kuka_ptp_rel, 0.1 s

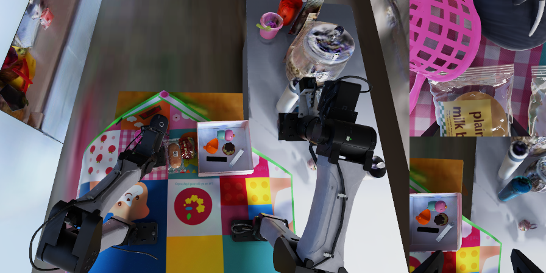R joints -14 77 99 -83 -6 -12, 281 -277 303, 49 0 -87, 0 -100 1, 71. L joints -22 83 40 -29 -9 -29, 271 154 20, 34 5 -94, 13 -99 0, 57. Camera 43 -26 889, 33 -2 -94, -2 -100 1

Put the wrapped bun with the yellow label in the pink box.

R: GRIP(71.4)
L: PTP_REL {A1 -0.04, A2 -1.59, A3 1.86, A4 -3.51, A5 0.00, A6 0.03}
L: GRIP(15.7)
